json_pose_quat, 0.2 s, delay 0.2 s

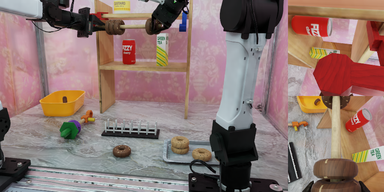R 341 -96 381, 59 53 -61, 80 -31 51, 55. L 426 123 378, 76 -64 -16, 16 -6 99, 13. Camera -508 -185 358, 96 15 -25, 16 -99 0
{"right": {"position": [0.341, -0.096, 0.381], "rotation": [0.008, -0.679, -0.587, -0.441], "gripper": 0.055}, "left": {"position": [0.426, 0.123, 0.378], "rotation": [0.595, 0.681, 0.342, 0.256], "gripper": 0.013}}

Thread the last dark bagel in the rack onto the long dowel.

{"right": {"position": [0.349, -0.080, 0.382], "rotation": [0.013, -0.677, -0.587, -0.445], "gripper": 0.043}, "left": {"rotation": [0.595, 0.681, 0.340, 0.257], "gripper": 0.000}}
